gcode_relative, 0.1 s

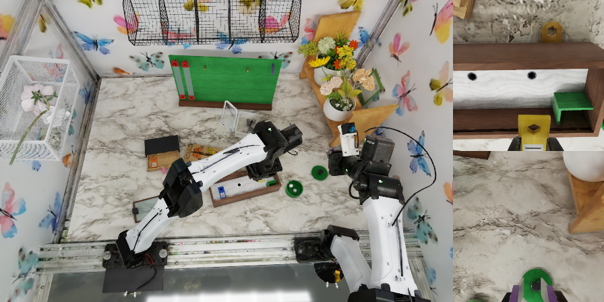R 259 -325 175, 70 6 -71, 8 -100 0, 31. L 223 -101 102, -1 -2 -100, 21 -98 2, 19. Camera -91 16 901, 45 -1 -89, -3 -100 0

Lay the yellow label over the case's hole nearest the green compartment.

T1 G91 G1 X0.0 Y0.0 Z0.0 A0.0 B0.0 C0.0 S28.9
T2 G91 G1 X0.6 Y0.4 Z-1.5 A0.1 B0.0 C0.1 S15.5
